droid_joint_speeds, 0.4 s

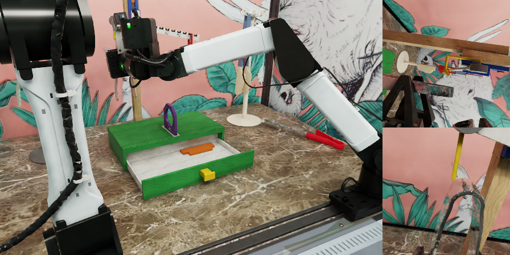R joints 56 136 120 13 53 -3, 467 153 289, 100 6 -5, 6 -99 10, 36. L joints 10 91 86 -18 62 -73, 438 232 361, 58 -79 -19, 19 -9 98, 48. Camera -320 291 410, 84 -37 -38, -40 -91 0

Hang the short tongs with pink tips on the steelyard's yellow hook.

[-0.04, 0.06, 0.13, -0.05, -0.04, 0.00, 0.68, 0.00, 0.00, 0.00, 0.00, 0.00, 0.00, 0.49]
